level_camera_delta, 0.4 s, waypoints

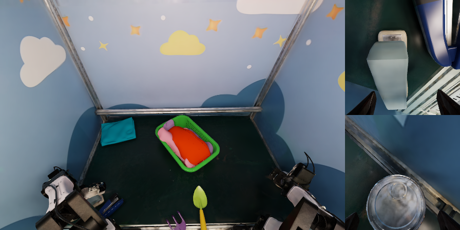R 575 787 296, 47 75 46, 69 1 -72, 99. L -415 782 183, -4 100 -9, 56 -5 -83, 81. Camera 849, -1 71 70, 100 1 0

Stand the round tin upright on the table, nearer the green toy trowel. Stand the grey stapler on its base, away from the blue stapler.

R513532513502506496500 L479548508503500503499
